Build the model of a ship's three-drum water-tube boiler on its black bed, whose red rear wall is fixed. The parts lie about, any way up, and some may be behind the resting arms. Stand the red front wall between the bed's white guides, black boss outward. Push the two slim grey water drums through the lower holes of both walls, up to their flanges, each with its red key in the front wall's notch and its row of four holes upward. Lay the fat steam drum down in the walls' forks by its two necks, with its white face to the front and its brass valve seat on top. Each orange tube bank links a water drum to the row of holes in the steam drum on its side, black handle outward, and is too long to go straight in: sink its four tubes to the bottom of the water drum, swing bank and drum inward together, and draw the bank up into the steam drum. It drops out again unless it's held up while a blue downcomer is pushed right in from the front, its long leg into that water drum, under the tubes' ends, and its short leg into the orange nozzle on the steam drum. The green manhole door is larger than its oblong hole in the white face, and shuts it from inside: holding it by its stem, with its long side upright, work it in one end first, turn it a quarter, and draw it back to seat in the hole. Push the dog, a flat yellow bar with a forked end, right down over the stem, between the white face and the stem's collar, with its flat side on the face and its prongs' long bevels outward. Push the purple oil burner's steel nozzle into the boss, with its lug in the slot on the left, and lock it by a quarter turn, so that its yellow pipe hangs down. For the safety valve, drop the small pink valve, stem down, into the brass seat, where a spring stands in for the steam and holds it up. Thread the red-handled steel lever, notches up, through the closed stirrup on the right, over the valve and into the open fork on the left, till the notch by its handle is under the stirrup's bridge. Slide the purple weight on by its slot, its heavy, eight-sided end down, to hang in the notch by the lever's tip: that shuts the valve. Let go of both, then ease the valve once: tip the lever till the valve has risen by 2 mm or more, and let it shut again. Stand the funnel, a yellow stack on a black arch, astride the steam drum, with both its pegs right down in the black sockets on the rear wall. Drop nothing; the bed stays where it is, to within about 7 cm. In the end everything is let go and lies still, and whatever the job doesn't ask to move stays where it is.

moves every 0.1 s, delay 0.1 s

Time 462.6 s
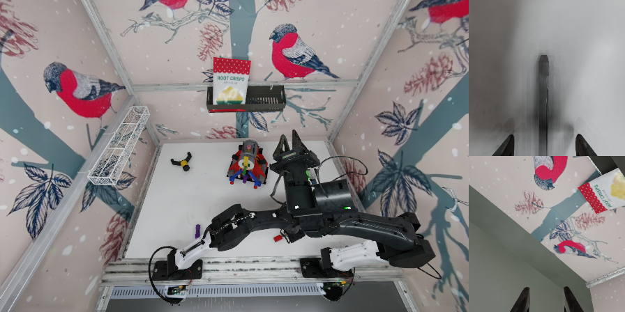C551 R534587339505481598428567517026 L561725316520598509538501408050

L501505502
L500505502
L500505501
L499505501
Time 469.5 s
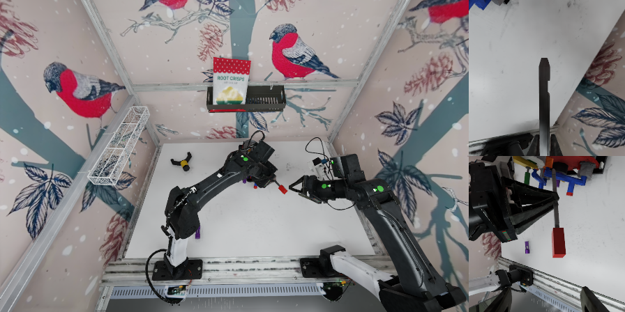C551 R551654332436568537572569498057 L539673357558579518566441547007

R501492510507502499500 L500467498505499493494
R501492510507502499500 L500468498505499493494
R501492509507502499500 L500470498505499494494
R501492509507502500500 L500474499504500494494
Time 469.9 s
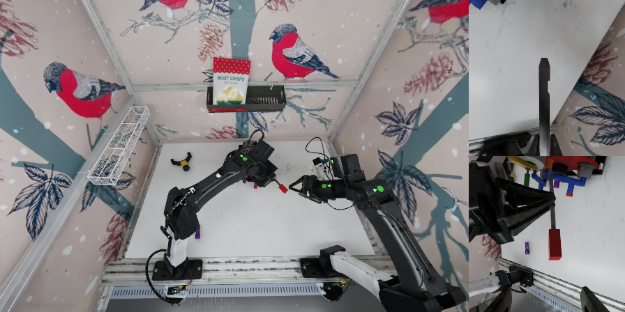C551 R551654333437568538572569498057 L539672357559578519565440546007

R500492509507502500500 L501477499504500495494
R500492509507502500500 L501478499504500495494
R500492509507502500500 L501478499504500495494
R501492509507502500500 L501478499504500495494
R501492508507502500500 L501478499504500495494
R501493507506502500500 L501478499504500495494
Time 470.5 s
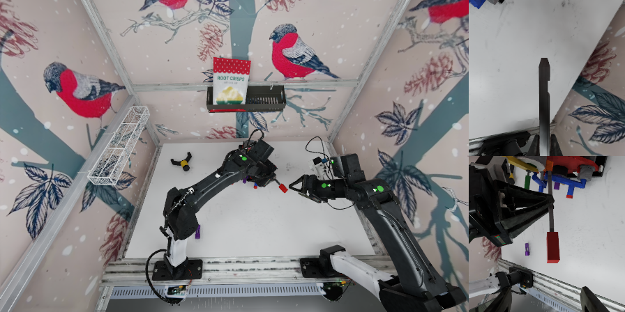C551 R551654333437567539572569498057 L539671357560578519565439546007

R501494506505501500500 L501478499504500495494
R501495505505501500500 L501479500504500495494
R500495505505501500500 L502484500503500496494
R500495505505501500500 L502491501
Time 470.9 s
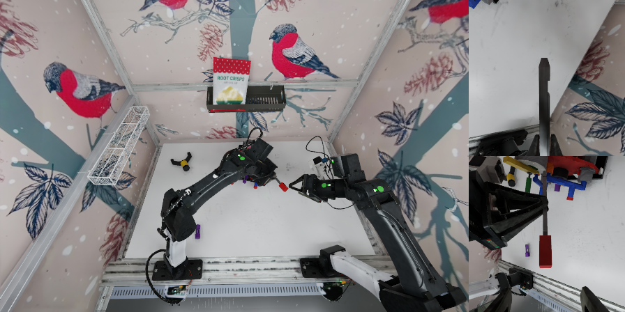C551 R551654334437567539572569498057 L539666356562576521563436544007

R501494505505501500500 L502497501
R501494505505501500500 L502500500
R501494505505501500500 L502500500
R501494505505501500500 L502500501
R501494505505501500500 L502500501
R501494505505501500500 L502500500
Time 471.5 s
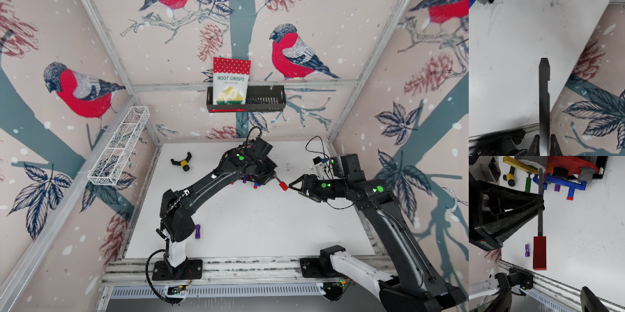C551 R551654334437567540572569499057 L539665357563575521562435544007

R501494504504501499500 L502500501
R501496503503501499500
R500497502 L502500500
R500497501 L502500500
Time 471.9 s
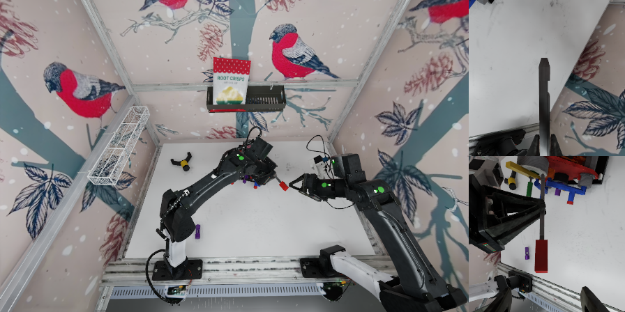C551 R552653335438566542573569500057 L539665357563575521562435544007

R499497501 L502500500
R500497501
R494501504
R489506508
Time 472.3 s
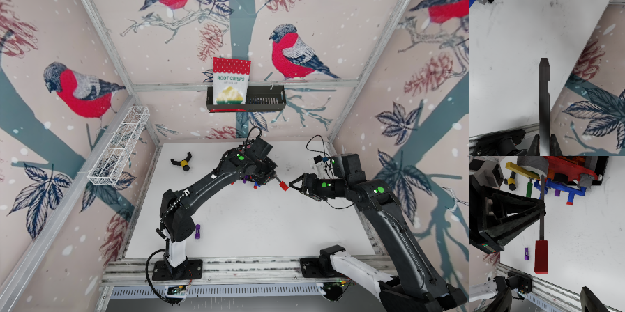C551 R552653335438566542573568500057 L539665357563575521562435544007

R484511511500500499500
R483514514
R485513516
R487512516
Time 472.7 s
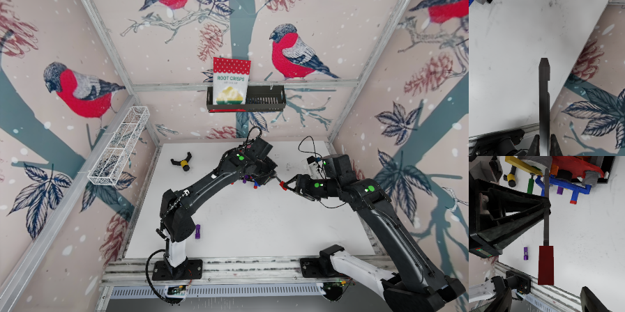C551 R547656336437567540573568502057 L539665357563574522562435544007

R489510515
R490508513
R493505510
R496502507
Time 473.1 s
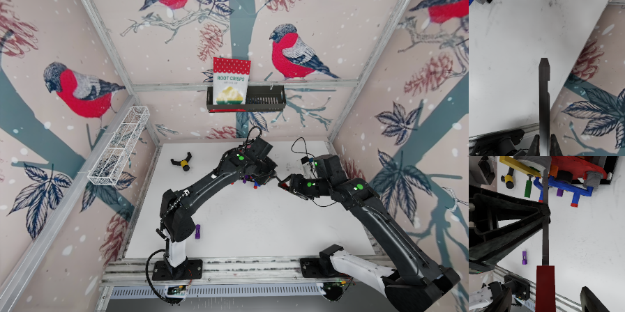C551 R543660339438567541574567501057 L539665357563574522561435544007

R498501505
R499501503
R499502502
R499502502
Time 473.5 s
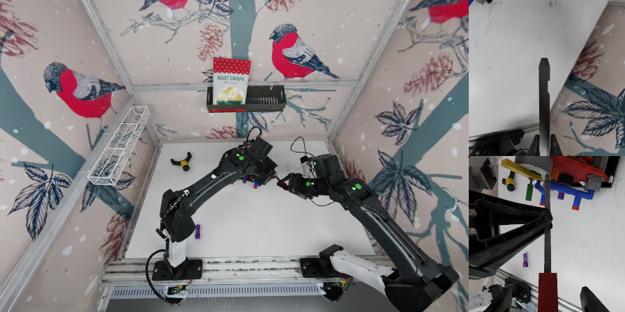C551 R543660341438566542573568501057 L539665357563574522561435544007

R499502502
R499502502
R499502502
R499502502
R499502501
R499502501
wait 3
R500500500499500500460
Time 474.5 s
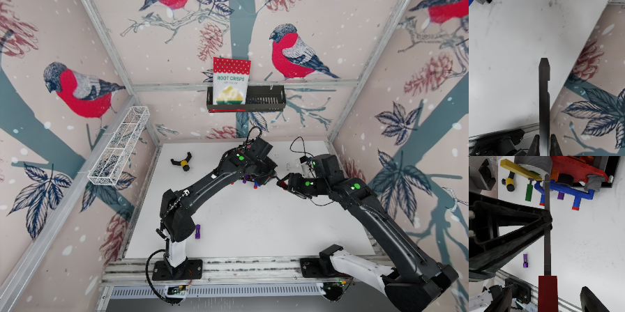C551 R543660341438566542573568501057 L539665357563574522561435544007

R500500500499500500460
R500500500500500500466
R500499499500500500487
R500499499500500500492
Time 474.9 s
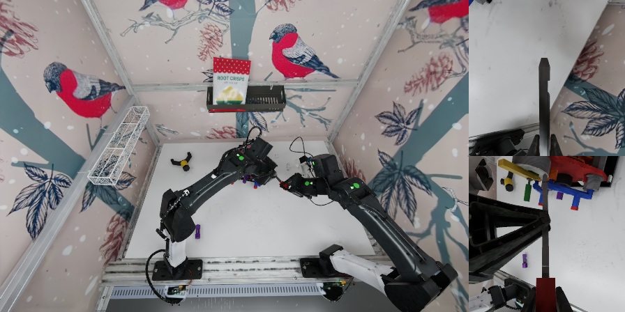C551 R543661341439567542574568500014 L539665357563574522561434544007

R500499499500500500492
R500499499500500500492
R500499499
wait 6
L500500501500500500526
L500500501500500500526
L500500500500500500520
R501498501
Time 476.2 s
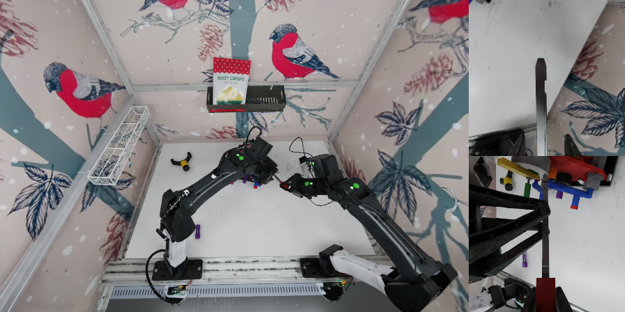C551 R543661341439567541574567500014 L540665357564574522561434544031

R501498501
R501498501
R501497501 L493495498
R500497501 L488488496
R501497501 L476475490
R500497502 L464462486
R500497502 L443471480501501508500
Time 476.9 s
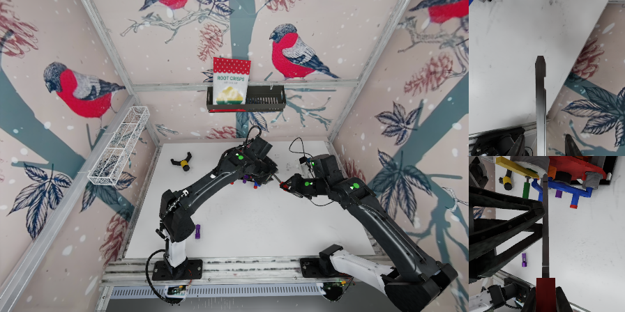C551 R543661341439568541574567499014 L538663356564574521562435544032

R500497502 L428486474501503515500
R502495502505497500490 L420514469498506524509
R504493502509494500490 L416539467494508531509
R511496510518487500490 L416556468491510534511
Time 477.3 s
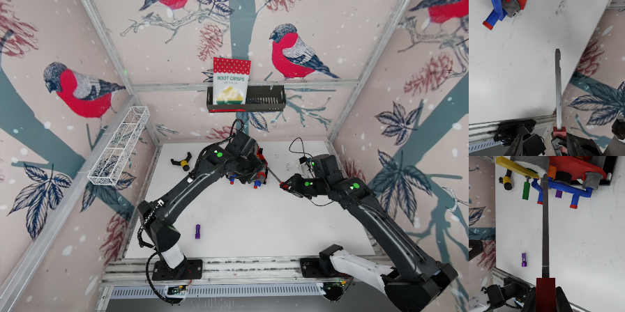C551 R543661341439568541574567501014 L520654351558578522567438541038

R516499516525481500490 L415560467490512533506
R522511531531475500490 L416557466488514530510
R522518542536469500490 L417551465488515526507
R521525552538467500490 L420548465487516523510
